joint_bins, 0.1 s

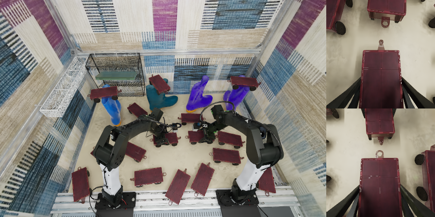R joints 8 103 67 -48 -36 -81, 319 -163 70, 0 59 -81, 100 1 0, 75. L joints -30 109 74 -37 26 50, 316 36 60, 0 -52 -85, -99 -9 5, 75. Camera -114 57 879, 63 0 -78, -2 -100 -2

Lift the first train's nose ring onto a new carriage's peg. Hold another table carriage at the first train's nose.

128 128 128 128 128 128 176 127 130 124 136 128 127 176
